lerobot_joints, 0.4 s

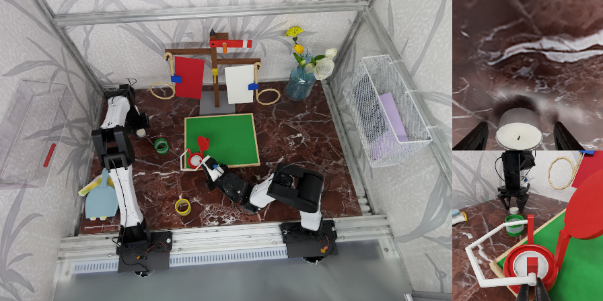R joints 64 109 33 65 22 3, 254 74 111, 74 65 -16, 66 -75 1, 8. L joints 6 144 127 -72 0 -9, 484 360 16, 0 0 -100, 26 -97 0, 64. Camera -135 4 987, 45 -2 -89, -7 -100 -1
{"right_j1.pos": 64.5, "right_j2.pos": 108.6, "right_j3.pos": 33.3, "right_j4.pos": 64.9, "right_j5.pos": 22.4, "right_j6.pos": 3.1, "right_grip.pos": 8, "left_j1.pos": 6.4, "left_j2.pos": 144.4, "left_j3.pos": 126.6, "left_j4.pos": -72.0, "left_j5.pos": -0.1, "left_j6.pos": -8.7, "left_grip.pos": 68}

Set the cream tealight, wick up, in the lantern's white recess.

{"right_j1.pos": 64.8, "right_j2.pos": 108.5, "right_j3.pos": 33.3, "right_j4.pos": 64.8, "right_j5.pos": 22.4, "right_j6.pos": 3.0, "right_grip.pos": 0, "left_j1.pos": 6.4, "left_j2.pos": 144.3, "left_j3.pos": 127.0, "left_j4.pos": -72.2, "left_j5.pos": -0.1, "left_j6.pos": -8.7, "left_grip.pos": 69}
